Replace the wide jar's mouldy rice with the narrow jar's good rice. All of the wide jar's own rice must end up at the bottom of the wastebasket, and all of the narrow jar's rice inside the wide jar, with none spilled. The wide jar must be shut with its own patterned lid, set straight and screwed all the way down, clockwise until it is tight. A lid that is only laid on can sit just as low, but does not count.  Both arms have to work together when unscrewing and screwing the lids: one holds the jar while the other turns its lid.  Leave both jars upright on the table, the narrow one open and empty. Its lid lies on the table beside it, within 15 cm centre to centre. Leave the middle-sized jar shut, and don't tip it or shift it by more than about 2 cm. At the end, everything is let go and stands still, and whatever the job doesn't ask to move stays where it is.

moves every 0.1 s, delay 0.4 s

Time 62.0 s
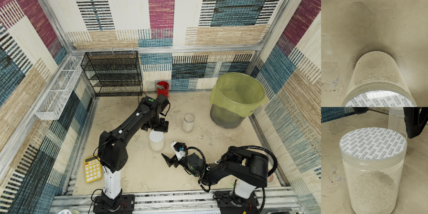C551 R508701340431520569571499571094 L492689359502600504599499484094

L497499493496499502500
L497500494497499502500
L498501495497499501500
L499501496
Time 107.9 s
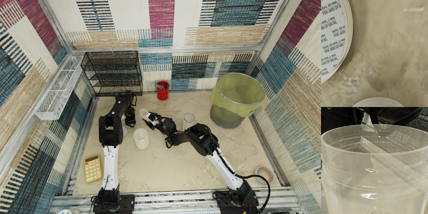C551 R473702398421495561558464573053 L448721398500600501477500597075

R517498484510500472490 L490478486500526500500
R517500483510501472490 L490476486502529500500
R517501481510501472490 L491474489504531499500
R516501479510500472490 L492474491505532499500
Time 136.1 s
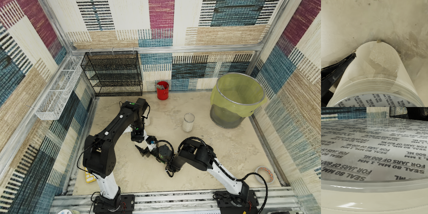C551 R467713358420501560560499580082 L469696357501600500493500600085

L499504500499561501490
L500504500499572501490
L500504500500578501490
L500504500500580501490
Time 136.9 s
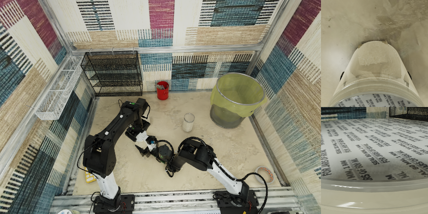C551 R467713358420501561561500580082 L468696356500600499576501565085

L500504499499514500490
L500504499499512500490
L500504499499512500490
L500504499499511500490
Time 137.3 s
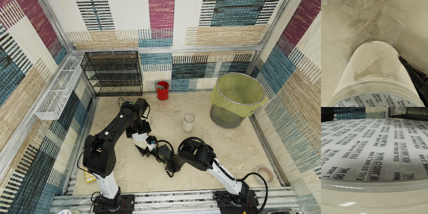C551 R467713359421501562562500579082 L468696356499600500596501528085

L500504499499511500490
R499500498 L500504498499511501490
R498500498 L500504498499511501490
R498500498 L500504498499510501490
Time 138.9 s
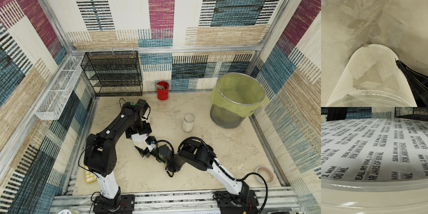C551 R466713357418501558558499582082 L468697356498600498596502528093

R502500503500502500514 L499465491498492499500
R502500502500502500513 L498478489497492499500
R501500501500501500512 L498488489497492499500
L499490492498492499500
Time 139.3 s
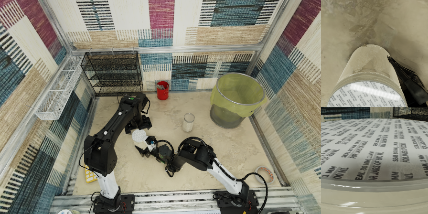C551 R466713358419501559559499581082 L469685359500600503595500530093

L501489494500492499500
L501489495500492498500
R502499498 L501489497501493498500
R504497496 L501491498501495498500
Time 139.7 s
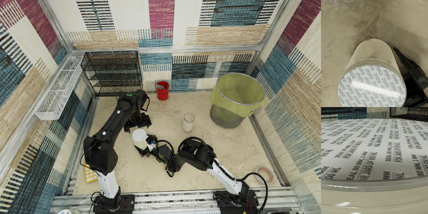C551 R467713358420501560560499580093 L468682358499600500595501530093

R508493493499499499500 L501494499501497499500
R512488490499498498500 L500495499
R515474487499497499500 L500496500
R516459486500497500500 L499497500
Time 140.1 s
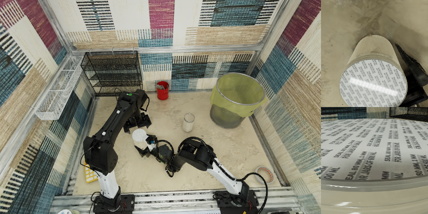C551 R467713358420501560560499580093 L468681357499600499594501535093

R517454485499497499500 L500498500
R516460485497497497500
R515471486496496495500
R512482487495496494500 L499498500
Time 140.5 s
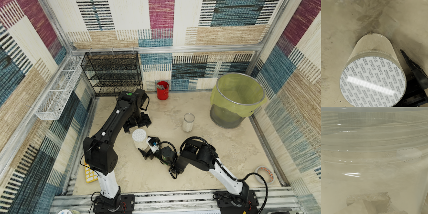C551 R473713355420507560560499580093 L468680357500600499593501537093

R507493490496496495500
R506496491495497495500
R506495491496497496500
R508492491496497496500
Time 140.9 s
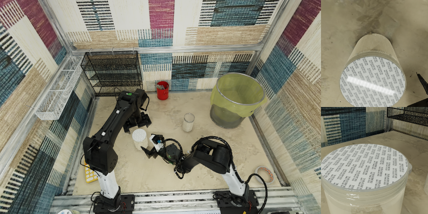C551 R479701352420509560560498580093 L468680357500600499593501537093

R507487491496497498500
R506487492496497498500
R506489492496497498500
R507491492496497498500
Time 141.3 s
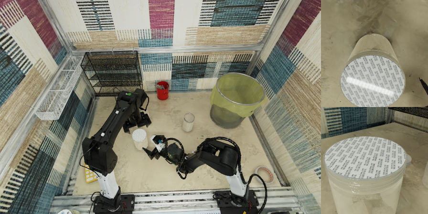C551 R481702350421516559559497581093 L468679357500600500593500537093

R505493493496497498500
R503494494497498499500
R501494496498498500500
R501494496
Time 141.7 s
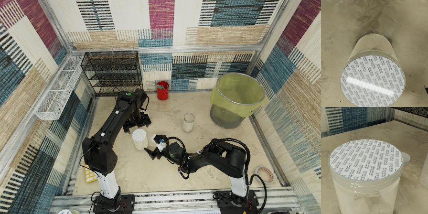C551 R483699349421519558559497581093 L468679357500600500593500537093

R501493497498498502500
R501492497498498502500
R500492497
R500494498
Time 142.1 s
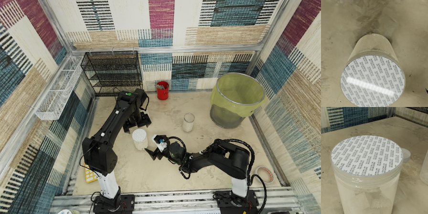C551 R483699348421521557558497581093 L468679357500600500593500537093

R500498499
hold
R500502499
hold
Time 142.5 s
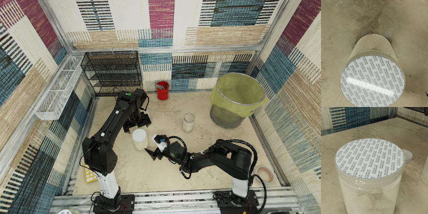C551 R483697348420520556557499582093 L468679357500600500593500537093

hold
hold
hold
hold
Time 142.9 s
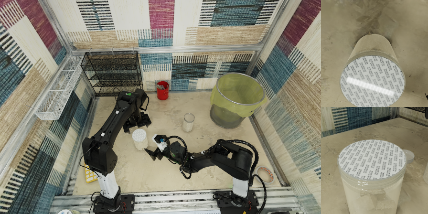C551 R483697347419521555556500583093 L468679357500600500593500537093

hold
hold
hold
hold
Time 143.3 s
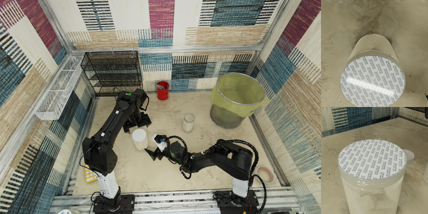C551 R483697347419521555556500583093 L468679357500600500593500537093

hold
hold
hold
hold
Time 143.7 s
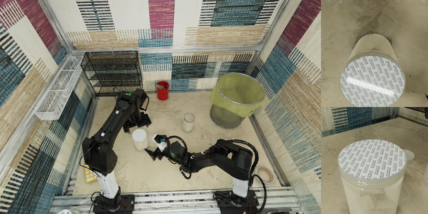C551 R483697347419521555556500583093 L468679357500600500593500537093

done
